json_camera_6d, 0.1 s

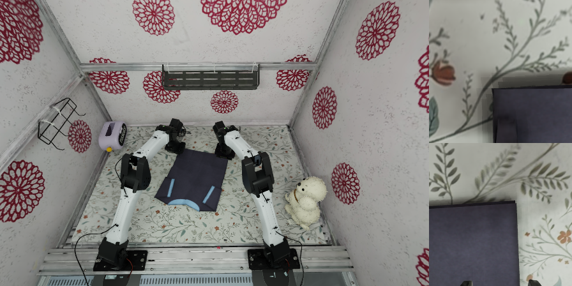R 59 80 1013, 3 50 87, 96 22 -17, 37. L -207 53 1077, 7 43 90, 96 21 -17, 11. Camera 875, 0 -65 -76
{"right": {"position": [0.059, 0.080, 1.013], "rotation": [0.274, -0.838, 0.472, 0.961, 0.221, -0.166], "gripper": 0.037}, "left": {"position": [-0.207, 0.053, 1.077], "rotation": [0.261, -0.878, 0.401, 0.963, 0.209, -0.170], "gripper": 0.011}}

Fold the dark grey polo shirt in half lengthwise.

{"right": {"position": [0.061, 0.107, 1.043], "rotation": [0.256, -0.823, 0.507, 0.965, 0.190, -0.179], "gripper": 0.038}, "left": {"position": [-0.207, 0.053, 1.077], "rotation": [0.261, -0.878, 0.401, 0.963, 0.209, -0.169], "gripper": 0.000}}
